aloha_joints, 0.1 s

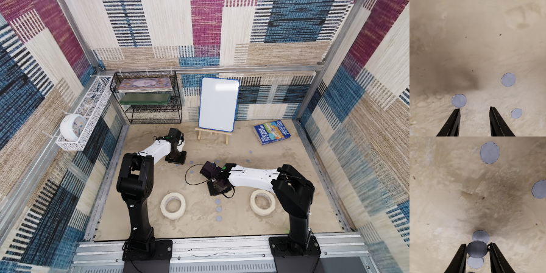R joints 54 111 74 -41 6 39, 244 6 36, 18 11 -98, 26 -96 -6, 24. L joints -14 115 80 -40 4 -1, 414 194 41, 22 -13 -97, -24 -97 8, 36. Camera -120 55 908, 63 0 -78, -3 -100 -2
[-0.237, 2.004, 1.405, -0.703, 0.071, -0.017, 0.39, 0.948, 1.931, 1.292, -0.723, 0.097, 0.682, 0.26]

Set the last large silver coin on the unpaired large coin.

[-0.221, 2.003, 1.430, -0.712, -0.003, -0.009, 0.40, 0.959, 1.915, 1.299, -0.724, 0.126, 0.696, 0.14]
